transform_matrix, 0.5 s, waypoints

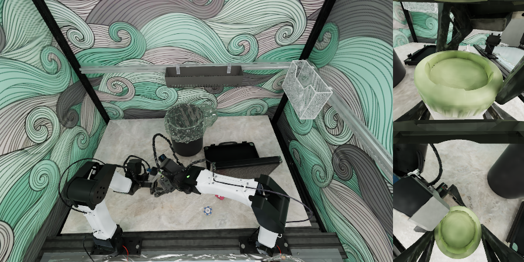R 250 86 135, 49 40 -78, 66 -75 2, 77. L 253 98 68, 1 -99 -15, -100 -2 6, 79. Camera -114 -41 868, 65 1 -76, -1 -100 -2
right matrix: 0.575 0.658 0.486 0.250 0.520 -0.753 0.404 0.086 0.631 0.020 -0.775 0.135; gripper: 0.077
left matrix: 0.062 -0.998 0.008 0.253 -0.153 -0.017 -0.988 0.098 0.986 0.060 -0.154 0.068; gripper: 0.079

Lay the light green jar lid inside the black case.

right matrix: 0.304 0.917 0.257 0.247 0.718 -0.398 0.571 0.088 0.626 0.011 -0.780 0.135; gripper: 0.037
left matrix: 0.022 -1.000 0.008 0.255 -0.145 -0.011 -0.989 0.097 0.989 0.021 -0.146 0.072; gripper: 0.038
